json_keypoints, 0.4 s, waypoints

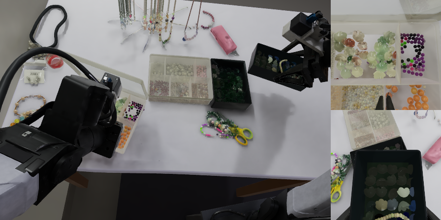R 334 -356 135, 31 56 -77, 87 -49 -1, 71. L 261 68 78, 45 -26 -85, -50 -87 0, 2. Camera 66 17 571, 40 -16 -90, -18 -98 9
{"right": {"points": [297.5, -423.8, 226.6, 294.5, -333.9, 135.0, 374.1, -378.3, 134.2]}, "left": {"points": [207.0, 99.0, 180.5, 255.5, 58.5, 77.9, 266.5, 77.5, 77.9]}}

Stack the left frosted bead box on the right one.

{"right": {"points": [297.5, -423.7, 226.5, 299.2, -336.4, 134.8, 369.4, -375.6, 134.1]}, "left": {"points": [235.0, 27.9, 211.6, 293.7, -9.0, 113.2, 301.6, 9.4, 113.1]}}
